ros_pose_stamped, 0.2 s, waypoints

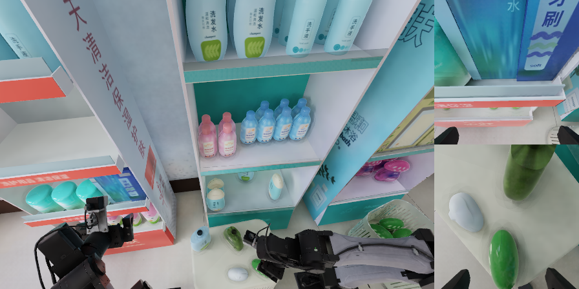R 77 -87 139, 22 30 -93, 82 -57 1, 73. L 190 367 309, 84 1 -55, 1 -100 -1, 92. Camera -76 63 884, 68 -4 -73, -10 -99 -3
right_pose: {position: {x: 0.0772, y: -0.0866, z: 0.1390}, orientation: {x: -0.870, y: -0.455, z: -0.172, w: 0.084}}
right_gripper: {position: 0.0729}
left_pose: {position: {x: 0.1903, y: 0.3668, z: 0.3086}, orientation: {x: -0.879, y: -0.003, z: -0.476, w: 0.005}}
left_gripper: {position: 0.0920}

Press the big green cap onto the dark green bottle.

right_pose: {position: {x: 0.0603, y: -0.1044, z: 0.1314}, orientation: {x: -0.868, y: -0.480, z: -0.112, w: 0.056}}
right_gripper: {position: 0.0736}
left_pose: {position: {x: 0.1903, y: 0.3668, z: 0.3088}, orientation: {x: -0.879, y: -0.003, z: -0.476, w: 0.005}}
